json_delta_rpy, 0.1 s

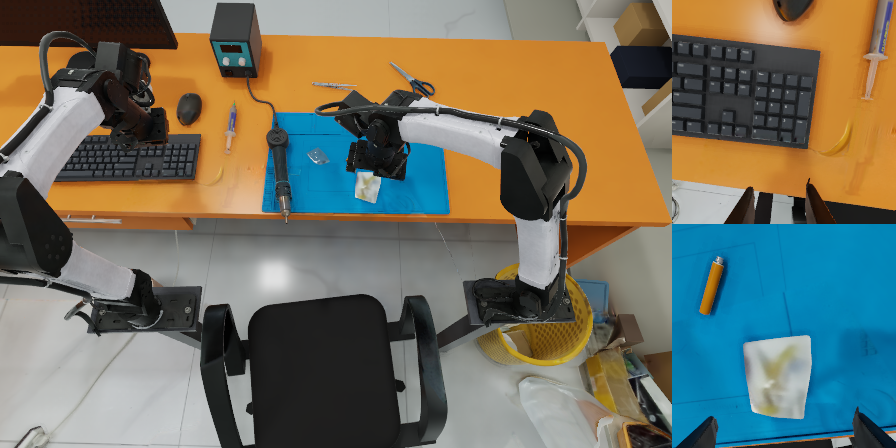R 297 -92 70, 19 0 -98, -18 -98 -3, 81. L 333 378 152, 33 3 -94, 12 -99 0, 29. Camera -185 15 841, 42 -2 -91, -2 -100 1

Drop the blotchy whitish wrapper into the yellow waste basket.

{"right": {"position": {"x": 0.6, "y": 1.9, "z": -1.4}}, "left": {"grip": 0.33}}
